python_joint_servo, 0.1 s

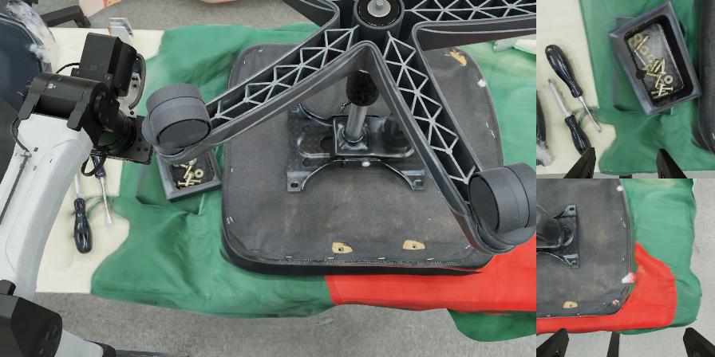R joints -14 76 97 -83 -6 -11, 273 -358 321, 49 -1 -87, -2 -100 1, 95. L joints -8 98 93 -73 -2 -2, 353 271 191, 20 2 -98, -10 -99 -4, 50. Camera 62 37 909, 33 2 -94, 7 -100 0
right.servo_j([-0.236, 1.322, 1.701, -1.449, -0.097, -0.197])
right.gripper.move(0.095)
left.servo_j([-0.131, 1.707, 1.618, -1.279, -0.038, -0.029])
left.gripper.move(0.050)

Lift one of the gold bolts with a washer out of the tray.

left.servo_j([-0.179, 1.811, 1.683, -1.266, -0.075, -0.082])
left.gripper.move(0.035)
